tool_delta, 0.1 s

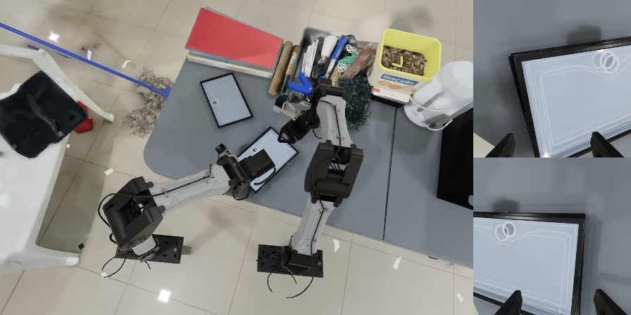R 182 826 392, -44 90 -1, 64 32 70, 65. L 37 834 254, 13 93 36, 77 -32 56, 67. Camera 902, 1 94 35, 100 -1 0

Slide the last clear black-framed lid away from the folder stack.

R525492482498508508501 L525513470495492511499
